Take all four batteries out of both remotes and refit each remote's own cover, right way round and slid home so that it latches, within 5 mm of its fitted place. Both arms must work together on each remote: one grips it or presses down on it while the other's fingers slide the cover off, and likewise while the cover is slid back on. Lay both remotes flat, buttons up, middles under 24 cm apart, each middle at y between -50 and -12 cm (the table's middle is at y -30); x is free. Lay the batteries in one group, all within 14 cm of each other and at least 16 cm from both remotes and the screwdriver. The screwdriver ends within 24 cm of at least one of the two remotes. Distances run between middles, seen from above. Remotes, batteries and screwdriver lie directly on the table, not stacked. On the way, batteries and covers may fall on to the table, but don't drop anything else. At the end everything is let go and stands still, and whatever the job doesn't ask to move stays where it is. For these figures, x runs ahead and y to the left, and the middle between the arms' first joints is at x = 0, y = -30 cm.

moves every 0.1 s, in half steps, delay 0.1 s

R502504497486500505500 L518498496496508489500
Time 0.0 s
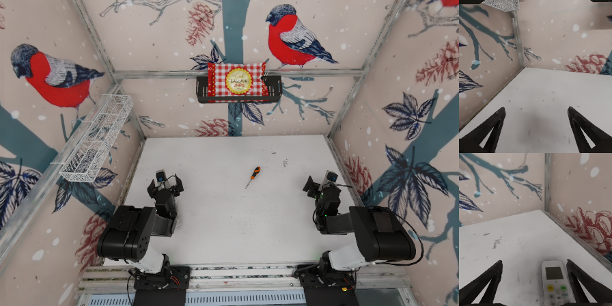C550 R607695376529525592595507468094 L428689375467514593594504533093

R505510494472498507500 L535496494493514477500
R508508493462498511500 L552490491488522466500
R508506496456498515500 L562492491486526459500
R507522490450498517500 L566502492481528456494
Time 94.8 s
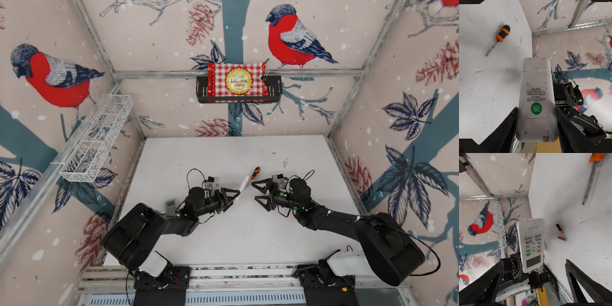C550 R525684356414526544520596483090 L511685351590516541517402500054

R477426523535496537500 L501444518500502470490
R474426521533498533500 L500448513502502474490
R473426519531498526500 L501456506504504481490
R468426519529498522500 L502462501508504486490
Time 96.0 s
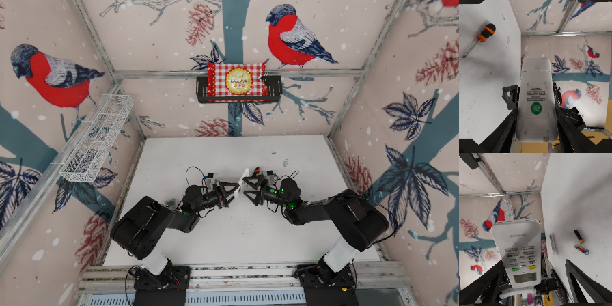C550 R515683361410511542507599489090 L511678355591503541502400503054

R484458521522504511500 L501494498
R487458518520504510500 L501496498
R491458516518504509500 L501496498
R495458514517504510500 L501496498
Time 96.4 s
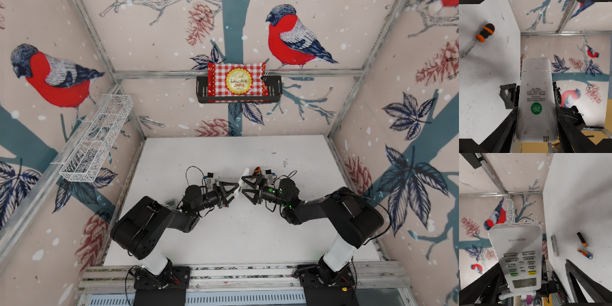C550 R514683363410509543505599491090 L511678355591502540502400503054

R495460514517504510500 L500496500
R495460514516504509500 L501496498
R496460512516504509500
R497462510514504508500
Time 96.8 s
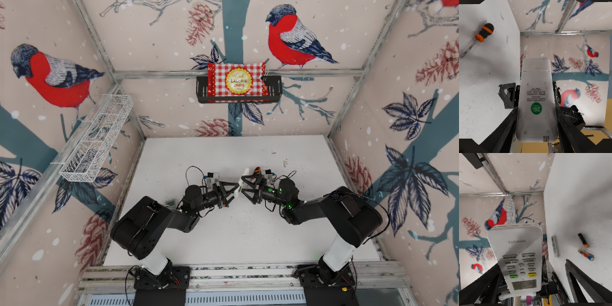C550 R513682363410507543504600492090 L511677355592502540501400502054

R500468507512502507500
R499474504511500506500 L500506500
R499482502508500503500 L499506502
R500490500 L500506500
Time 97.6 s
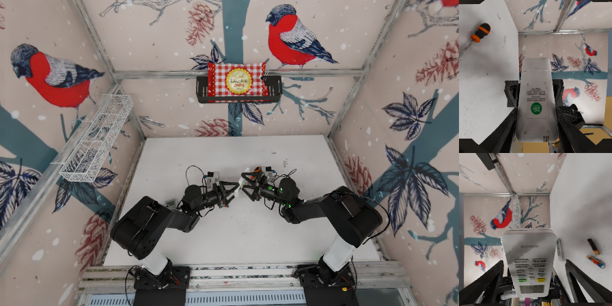C550 R513678364410502544501600498090 L511677355592501540501400500054

L500504500
hold
hold
hold
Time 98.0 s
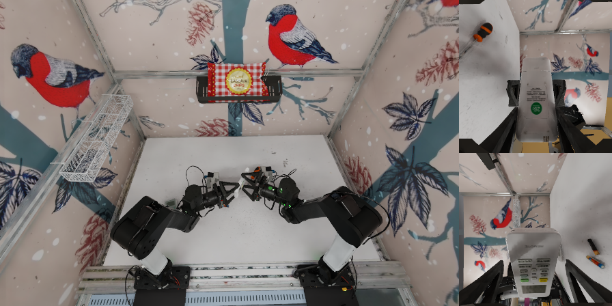C550 R513678364410502544501600499090 L511677355592502540501400501054

hold
hold
R500500500500500500460
R500500500500500500460
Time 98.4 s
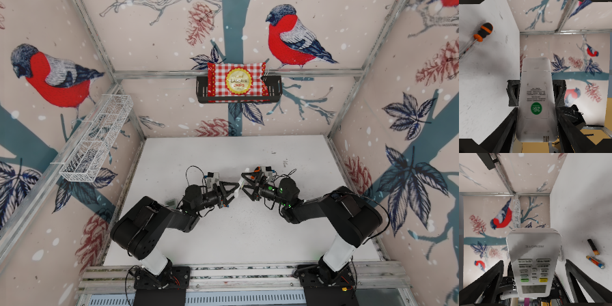C550 R513678364410502544501600499081 L511677355592502540501400502054

R500500500500500500468
R500500500500500500486
R500500500500500500486
R500500500500500500486
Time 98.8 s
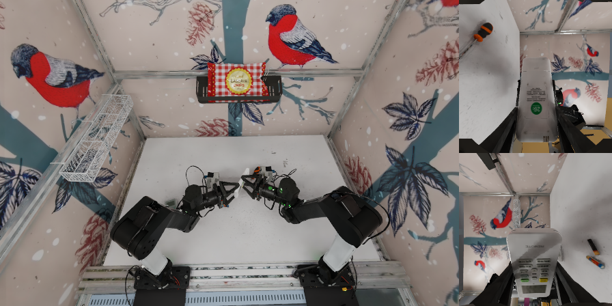C550 R513678364410502544501600499054 L511677355592502540501400502054

L500500500500500500522
L500500500500500500522
L500500500500500500516
hold
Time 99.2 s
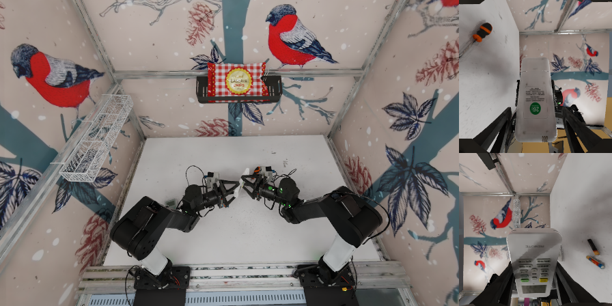C550 R513678364410502544501600499054 L511677355592502540501400501075

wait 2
L488504506
L474504511
L453504519496498505500
L439506524496500509500
R512512501492500487490 L436514515490502520509
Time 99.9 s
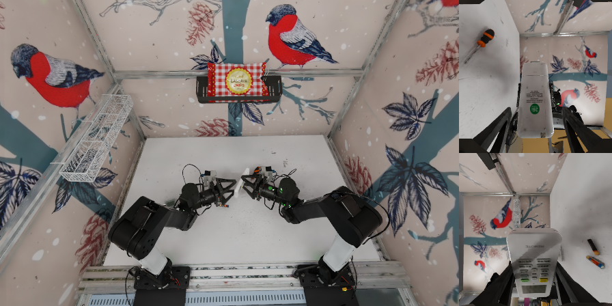C550 R513678364410502544501600499054 L506676357591502541502400501075

R523524500486500472490 L441524505484506531509
R533532503480500460490 L444540491478508539505
R539540505477500455490 L444554485473508542500
R540558503471498448490 L441576475466508545500
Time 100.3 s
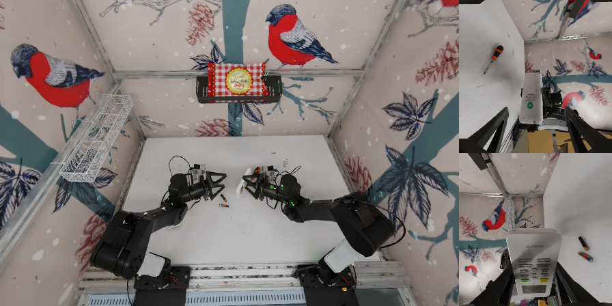C550 R516678365412513546512599495054 L496673361590511543513401499083

R542576494467496445490 L440586467462506547500
R543580490463496442490 L433588459460506550500
R545576487464496445490 L429582454461508551500
R550570487465498443490 L425578450461508551500
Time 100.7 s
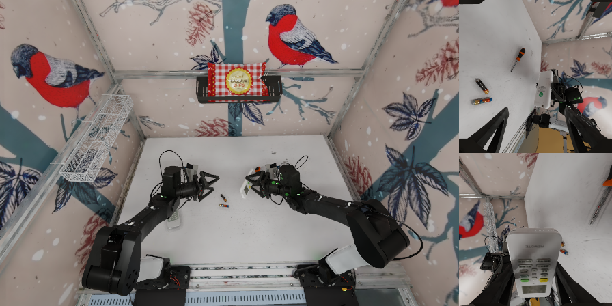C550 R521684366419539543536592484054 L486679361584534541534406508083

R554568485467498445490 L423580446460506553500
R556568485465498443490 L421582442459506554500
R558572483465500443490 L419582441459504554500
R560580483462500441490 L417582440458504556500
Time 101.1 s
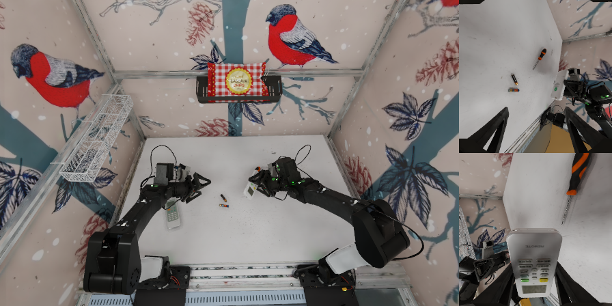C550 R526689367431562537557578475054 L475684359573557537556419515083

R563584480459502441490 L416580439456504555500
R563580480459502441490 L415576440456504555500
R564576478461502443490 L413572442459502554500
R564574475462502441490 L412568441459502554500
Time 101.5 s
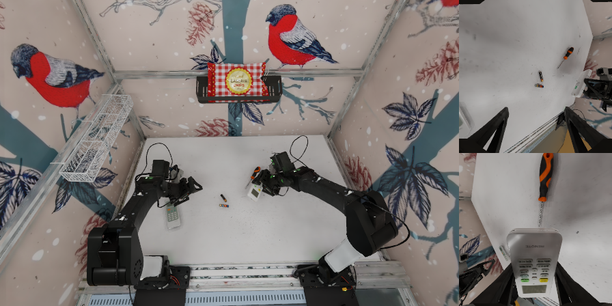C550 R533696368450582528575557466054 L463691355556578530575438523083

R563574473462502441490 L410564440459502554500
R561574473460502440490 L409562441459500554500
R556574469459502441490 L409560441459500554500
R545558467467502455490 L433548447465500539500
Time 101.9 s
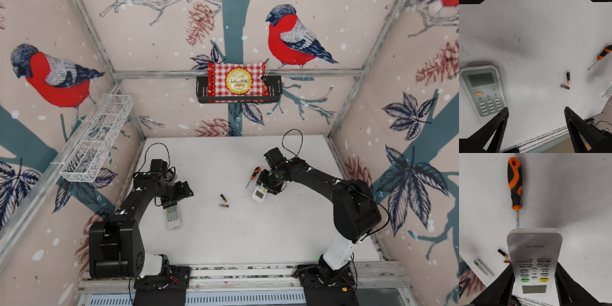C550 R539703369472594518585533460054 L451697352534592521588461527083

R542554461469502459490 L436542449468500536500
R539550462470502460490 L442538451467498533500
R531550469470502460490 L442538451467498533500
R530544467473502467490 L455532456471498525500
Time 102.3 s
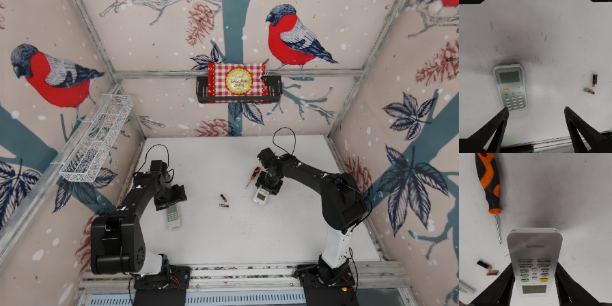C550 R541708369488599510590515459054 L443701350518597515593479529083

R531542466477504475490 L458528456473498522500
R531538466480506483490 L463526457473496519500
R526538469482506484490 L465526456473496519500
R524542468482506487490 L468526456472496517500
